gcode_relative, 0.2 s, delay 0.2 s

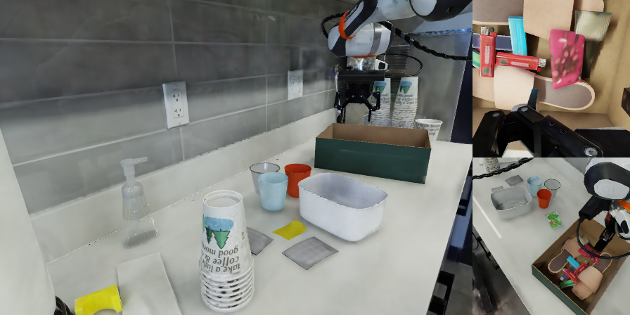R 627 -422 148, 0 1 -100, 90 44 0, 82. Camera 84 534 373, 75 -58 -32, -62 -79 -4

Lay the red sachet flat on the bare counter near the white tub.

G91 G1 X-1.4 Y4.6 Z-35.8 A0.0 B0.6 C0.1 S67.3
